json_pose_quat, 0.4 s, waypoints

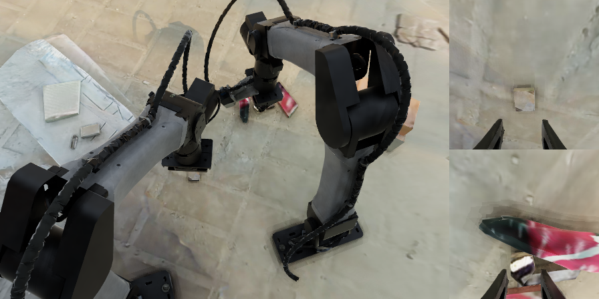R 357 -209 32, 0 -1 -100, 100 -2 0, 35. L 231 10 55, -1 0 -100, -35 -94 0, 41. Camera -2 15 697, 36 -13 -92, -31 -95 2
{"right": {"position": [0.357, -0.209, 0.032], "rotation": [0.005, 0.716, 0.698, -0.003], "gripper": 0.035}, "left": {"position": [0.231, 0.010, 0.055], "rotation": [0.002, 0.984, -0.179, -0.003], "gripper": 0.041}}

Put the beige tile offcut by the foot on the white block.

{"right": {"position": [0.350, -0.208, 0.057], "rotation": [-0.003, 0.719, 0.695, 0.000], "gripper": 0.036}, "left": {"position": [0.229, 0.008, 0.055], "rotation": [0.002, 0.983, -0.183, -0.001]}}
